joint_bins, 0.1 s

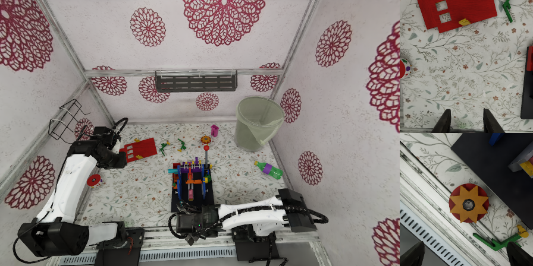R joints 89 79 53 -51 10 44, 32 -32 104, 19 23 -96, 71 -70 -3, 94. L joints 0 76 79 -75 0 -2, 269 303 233, 31 0 -95, 2 -100 1, 34. Camera -116 -46 884, 65 -3 -76, -4 -100 0

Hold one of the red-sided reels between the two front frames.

128 130 126 132 127 128 253 128 128 128 128 128 128 91
